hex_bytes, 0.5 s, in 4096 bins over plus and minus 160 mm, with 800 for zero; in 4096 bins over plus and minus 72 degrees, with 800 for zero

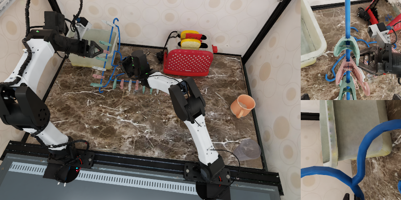R -145 709 649, -72 32 61, 29 94 -15, 6. L -233 567 597, 57 65 50, 80 -31 -51, 83. Camera 837, 2 86 51, 100 -3 0

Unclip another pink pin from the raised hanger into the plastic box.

800800800800800800FFF7EC80090480080080022B
